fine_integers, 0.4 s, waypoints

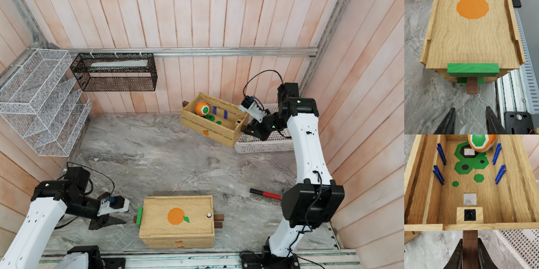R 385 -237 289, 36 56 -74, 82 -57 -3, 16. L 125 189 166, 0 -71 -71, -100 0 0, 33. Camera -119 -62 882, 63 -1 -77, -2 -100 0
38469,-23669,28948,-23452,-12091,-8817,1595,12529,18886,16591,17612,-17603,7246,3328

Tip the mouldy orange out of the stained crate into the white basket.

38316,-30338,29344,-26068,-9236,-8853,0,12512,18885,16587,17621,-17599,7238,3436
